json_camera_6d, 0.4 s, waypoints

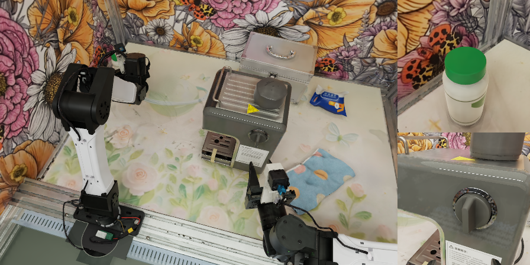R 148 82 605, -10 -83 54, 100 -9 4, 41. L -278 -235 950, -48 -49 73, 86 -41 29, 96. Camera 771, 1 -54 -84
{"right": {"position": [0.148, 0.082, 0.605], "rotation": [-0.020, -0.545, -0.838, 0.995, -0.091, 0.036], "gripper": 0.041}, "left": {"position": [-0.278, -0.235, 0.950], "rotation": [-0.161, -0.767, -0.621, 0.863, -0.414, 0.288], "gripper": 0.096}}

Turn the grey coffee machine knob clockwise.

{"right": {"position": [0.146, 0.079, 0.601], "rotation": [-0.003, -0.541, -0.841, 0.995, -0.086, 0.052], "gripper": 0.040}, "left": {"position": [-0.278, -0.236, 0.950], "rotation": [-0.161, -0.766, -0.622, 0.863, -0.415, 0.288], "gripper": 0.096}}
